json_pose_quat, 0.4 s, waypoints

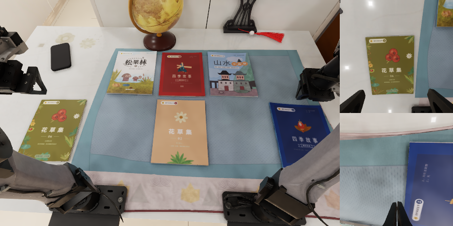R 339 -413 35, 15 0 -99, -99 5 -15, 3. L 233 397 176, 24 -1 -97, 0 -100 1, 92. Camera -45 -5 545, 51 5 -86, 5 -100 -2
{"right": {"position": [0.339, -0.413, 0.035], "rotation": [0.056, -0.689, 0.721, -0.054], "gripper": 0.003}, "left": {"position": [0.233, 0.397, 0.176], "rotation": [0.007, 0.992, 0.002, 0.123], "gripper": 0.092}}

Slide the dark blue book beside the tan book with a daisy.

{"right": {"position": [0.255, -0.474, 0.059], "rotation": [0.021, -0.683, 0.729, -0.050], "gripper": 0.066}, "left": {"rotation": [0.007, 0.992, 0.002, 0.124]}}
